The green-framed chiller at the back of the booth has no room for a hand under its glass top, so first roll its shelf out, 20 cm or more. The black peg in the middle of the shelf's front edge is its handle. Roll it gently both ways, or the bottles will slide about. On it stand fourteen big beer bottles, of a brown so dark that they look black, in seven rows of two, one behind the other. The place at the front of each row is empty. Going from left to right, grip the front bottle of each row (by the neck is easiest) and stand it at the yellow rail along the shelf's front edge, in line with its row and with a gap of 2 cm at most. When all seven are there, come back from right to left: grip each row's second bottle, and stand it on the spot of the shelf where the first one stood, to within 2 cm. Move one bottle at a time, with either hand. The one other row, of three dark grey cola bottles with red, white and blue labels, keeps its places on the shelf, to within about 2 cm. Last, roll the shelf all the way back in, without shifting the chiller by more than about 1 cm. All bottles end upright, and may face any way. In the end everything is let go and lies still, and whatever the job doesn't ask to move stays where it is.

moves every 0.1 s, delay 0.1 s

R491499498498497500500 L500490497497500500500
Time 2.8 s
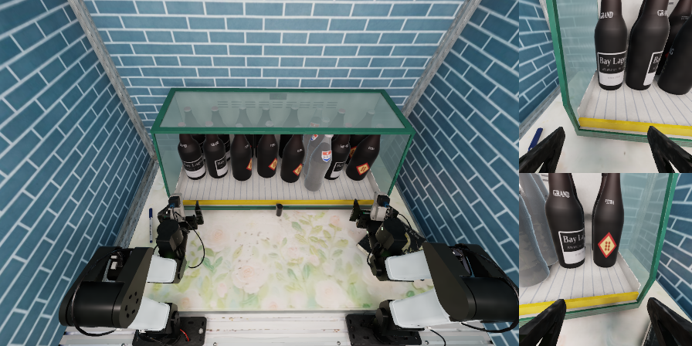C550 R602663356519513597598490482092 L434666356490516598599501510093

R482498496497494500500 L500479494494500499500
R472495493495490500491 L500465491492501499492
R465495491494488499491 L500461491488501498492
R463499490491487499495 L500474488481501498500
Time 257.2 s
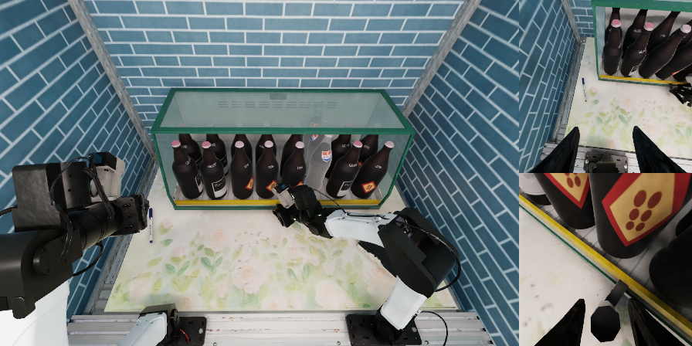C550 R520681360453565559577499563049 L431600313493570571599499510060

R505479492504501503506
R509462485507501506513
R512447478510500508510
R510447479510500508510
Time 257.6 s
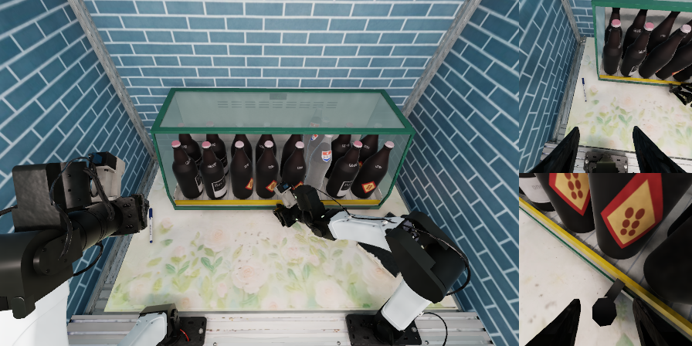C550 R522673358451561563578499562064 L431600313493570571599499510060

R507457482509500507505
R505480487504500503500
R504497489
R502503491
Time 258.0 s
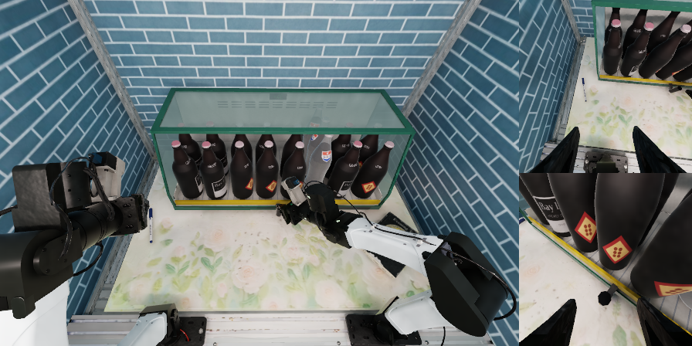C550 R523662356448552568579498562069 L431600313493570571599499510060

R502503491
R502503491
R501501493
R501499496
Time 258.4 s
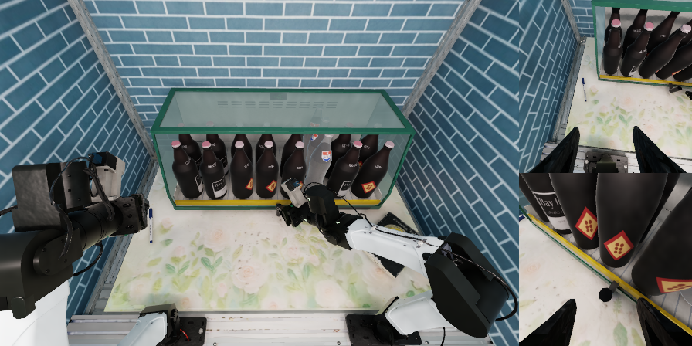C550 R524663354448553567579498562069 L431600313493570571599499510060

R501499498
R501501498
R501503498
R501502499
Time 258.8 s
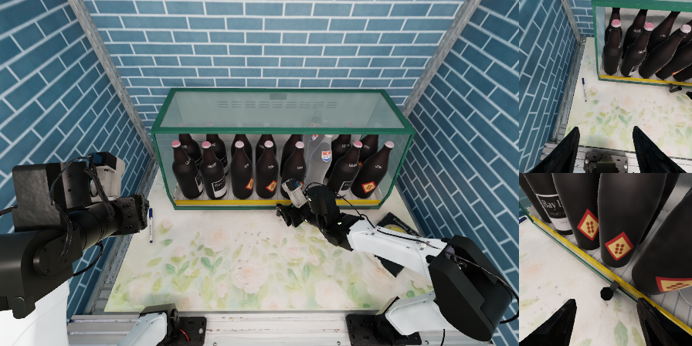C550 R524662354448552567578498562069 L431600313493570571599499510060

hold
hold
hold
hold
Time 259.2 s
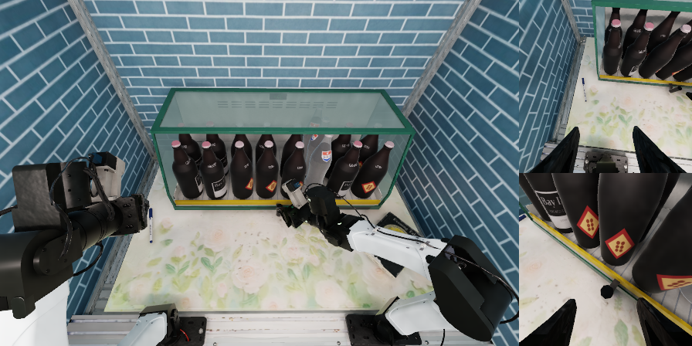C550 R524663353448553567578498562069 L431600313493570571599499510060

hold
hold
hold
hold
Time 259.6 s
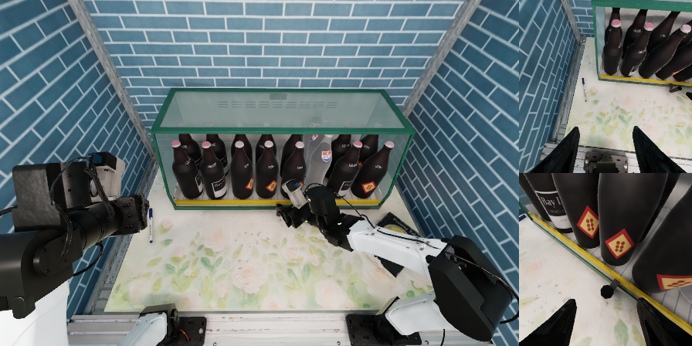C550 R524663353448553567578498562069 L431600313493570571599499510060

hold
hold
hold
hold
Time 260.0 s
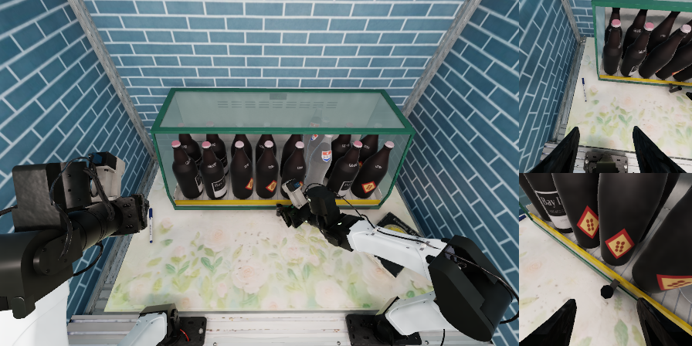C550 R524663353448553567578498562069 L431600313493570571599499510060

hold
hold
hold
hold
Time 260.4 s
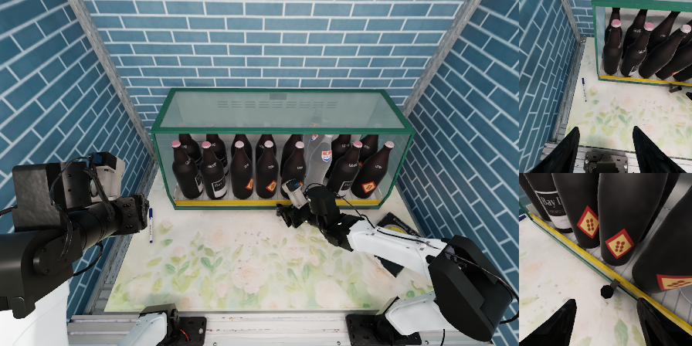C550 R524663353448553567578498562069 L431600313493570571599499510060

done
